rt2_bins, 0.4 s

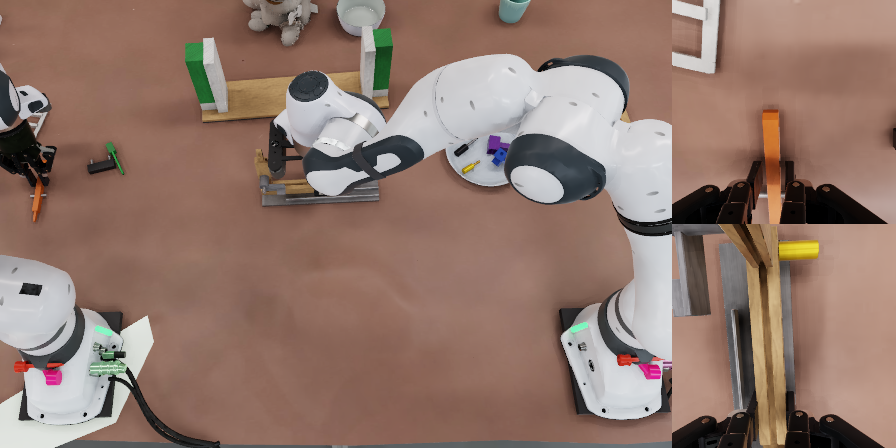R 345 35 20, 0 -1 -100, 100 1 0, 24. L 367 664 20, -26 -1 -97, 4 -100 0, 23. Camera -298 -1 1232, 41 1 -91, -1 -100 -1

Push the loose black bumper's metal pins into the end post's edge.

0 128 128 128 128 128 128 255 130 128 134 128 128 128 192
